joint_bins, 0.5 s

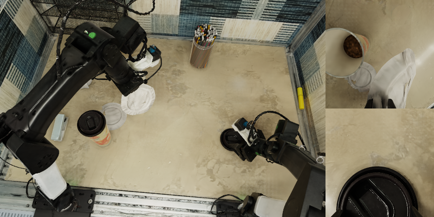R joints -19 81 26 -17 -39 -63, 253 -284 25, 42 51 -75, 76 -65 -1, 65. L joints -34 106 119 -87 1 15, 319 91 257, 19 -17 -97, -75 -66 -3, 16. Camera -19 -21 834, 43 3 -90, 8 -100 1

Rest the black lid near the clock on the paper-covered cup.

128 128 128 128 128 128 138 128 127 127 129 128 127 2
